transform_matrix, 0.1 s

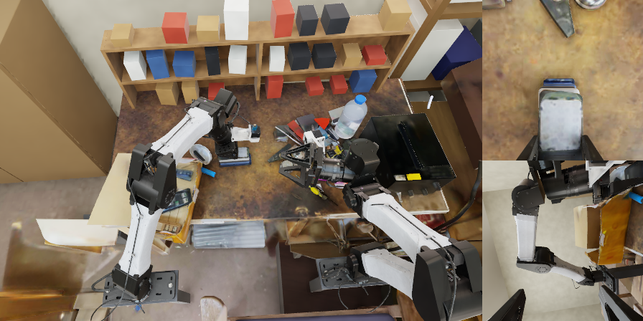R 251 -112 250, 25 97 -5, -10 -3 -99, 74. L 400 15 73, -1 -32 -95, -100 0 1, 43. Camera -86 19 914, 47 -3 -88, -7 -100 -1
right matrix: 0.962 -0.105 0.252 0.251 -0.256 -0.028 0.966 -0.112 -0.094 -0.994 -0.054 0.250; gripper: 0.074
left matrix: 0.005 -1.000 -0.014 0.400 -0.946 0.000 -0.323 0.015 0.323 0.014 -0.946 0.073; gripper: 0.043

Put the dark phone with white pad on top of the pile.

right matrix: 0.962 -0.104 0.252 0.251 -0.256 -0.029 0.966 -0.112 -0.093 -0.994 -0.054 0.250
left matrix: 0.002 -1.000 -0.005 0.401 -0.945 0.000 -0.328 0.013 0.328 0.006 -0.945 0.071; gripper: 0.032
